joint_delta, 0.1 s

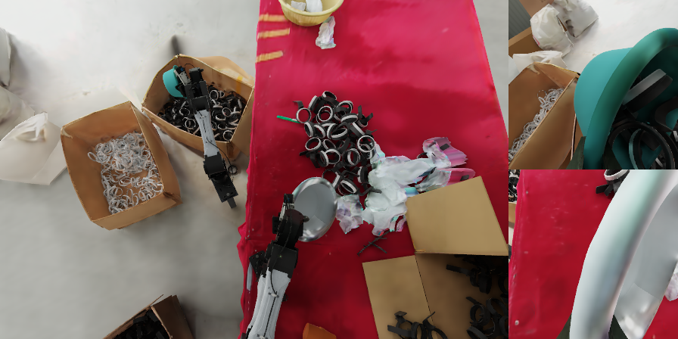R joints 46 47 44 -48 2 -16, 171 -59 184, 47 44 -77, 83 -53 20, 21. L joints 79 169 113 18 -46 -7, 2 858 -110, -60 68 -43, 80 49 -34, 14. Camera 0 -114 1103, 13 27 -95, 90 -44 0

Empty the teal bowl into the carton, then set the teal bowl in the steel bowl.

R672560516459700481479 L462554500636381675486
